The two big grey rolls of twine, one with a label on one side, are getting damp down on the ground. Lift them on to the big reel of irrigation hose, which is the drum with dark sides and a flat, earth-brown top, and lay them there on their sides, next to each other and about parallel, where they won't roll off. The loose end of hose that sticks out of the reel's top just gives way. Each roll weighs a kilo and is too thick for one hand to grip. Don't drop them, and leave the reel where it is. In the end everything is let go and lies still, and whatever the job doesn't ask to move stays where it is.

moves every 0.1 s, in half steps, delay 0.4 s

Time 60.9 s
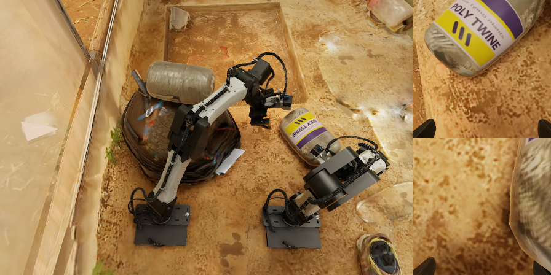C561 R596728334464588530574508566094 L557700382558581494476509403094

R505498506
R507498505
R507498505
R508498505
R527506484497502492500
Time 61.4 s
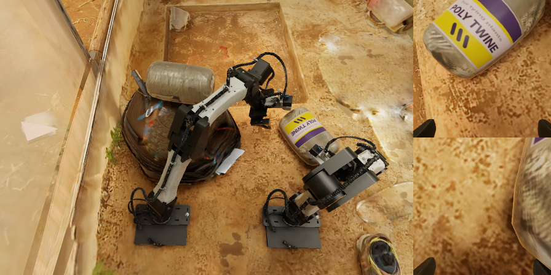C561 R594727335461587531573509567094 L557700382558581494476509403094

R543512464491504485500
R556502473489512491500
R565494482486520497500
R574480502485530507500
R582470515485538513500
R584464525484544521500
R585460531484548527500
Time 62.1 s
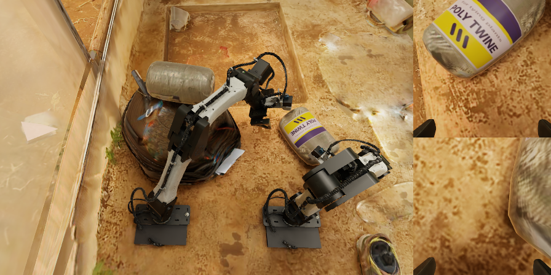C561 R596726334462586534574507566094 L557700382558581494476509403094

R579462535483544530500
R571468536483540530500
R565472534483536530500
R560480541480530526500
R557486549480524524500
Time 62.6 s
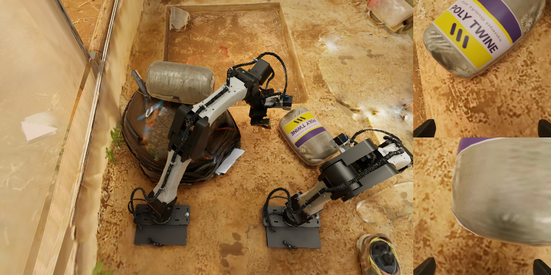C561 R610717342460581542584514553094 L557700382558581494476509403094

R553492556480518522500
R551504560479514516500
R551516560479510512500
R548524562478506506500
R550540562478502498500
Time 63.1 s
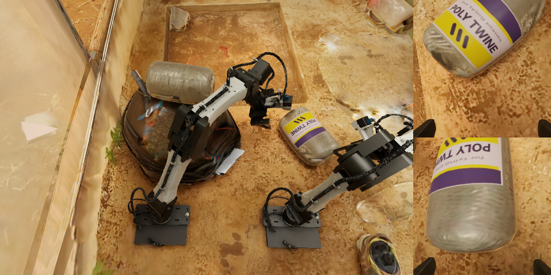C561 R620709355454574549587527541094 L557700382558581494476509403094

R547552560475500490500
R549560560475498486500
R547572556474496478500
R547586554473492470500
R546592548473492466500
